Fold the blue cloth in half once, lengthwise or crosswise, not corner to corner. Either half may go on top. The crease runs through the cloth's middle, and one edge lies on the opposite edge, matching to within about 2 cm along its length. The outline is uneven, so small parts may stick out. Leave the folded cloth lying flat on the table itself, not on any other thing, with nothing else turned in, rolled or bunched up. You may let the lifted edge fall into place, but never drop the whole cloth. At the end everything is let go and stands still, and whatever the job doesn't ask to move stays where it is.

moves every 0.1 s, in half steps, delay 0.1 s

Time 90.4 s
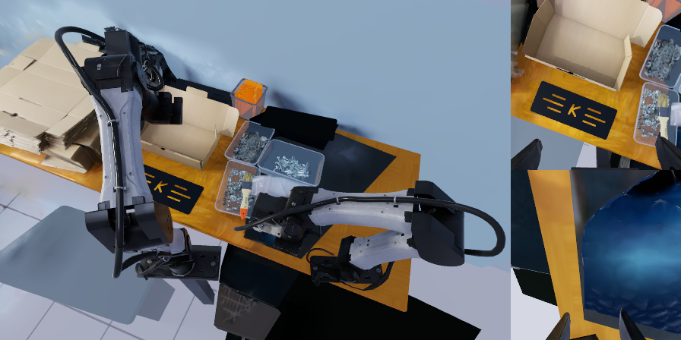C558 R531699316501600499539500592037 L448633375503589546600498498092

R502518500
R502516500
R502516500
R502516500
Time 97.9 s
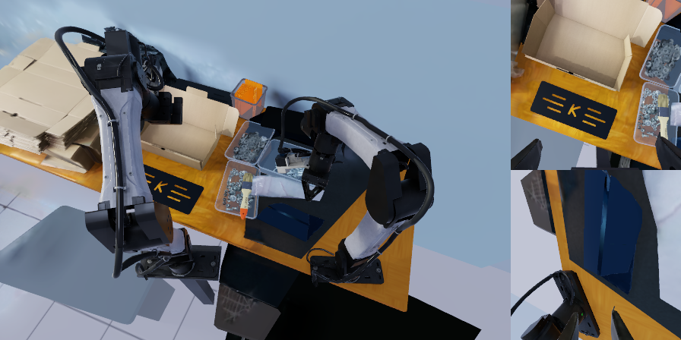C558 R544676342484589456535546581024 L448633375503589546600498498092

R496492501
R496492501
R498496500
hold
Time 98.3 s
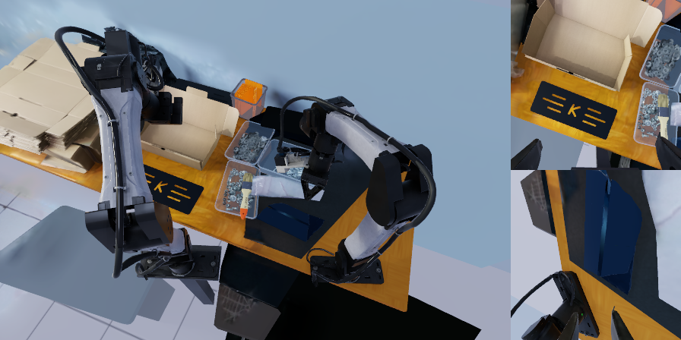C558 R543675342484589458535545582024 L448633375503589546600498498092

hold
hold
hold
hold
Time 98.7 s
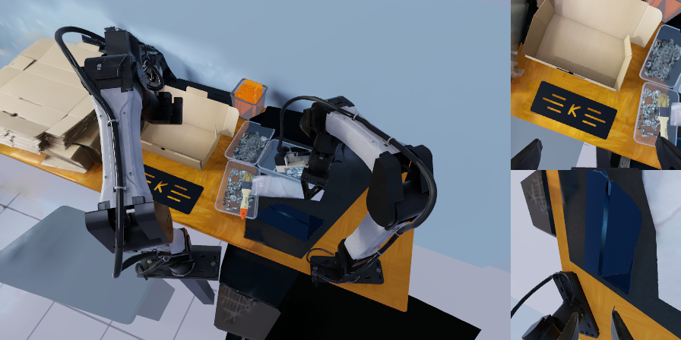C558 R543675342484589458535545582024 L448633375503589546600498498092

hold
hold
hold
hold
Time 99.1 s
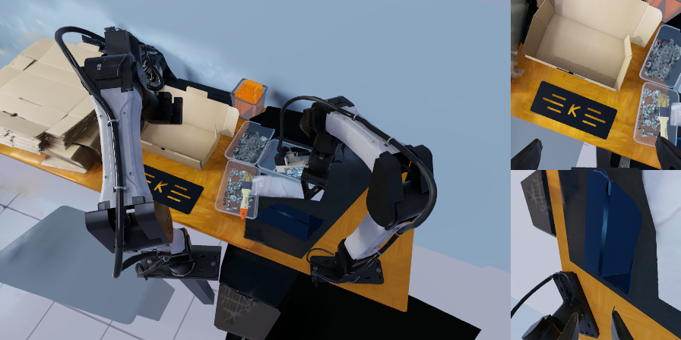C558 R543675342484589458535545582024 L448633375503589546600498498092

hold
hold
hold
hold
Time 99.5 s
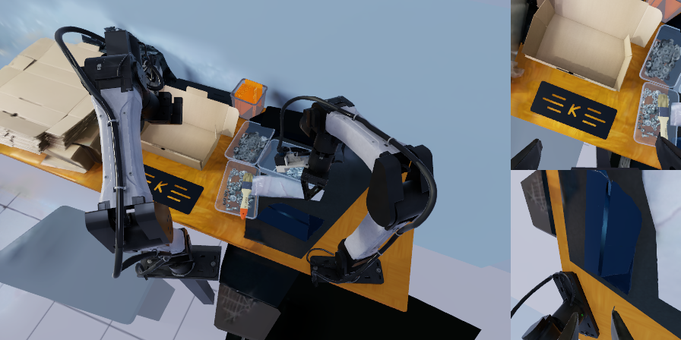C558 R543675342484589458535545582024 L448633375503589546600498498092

done
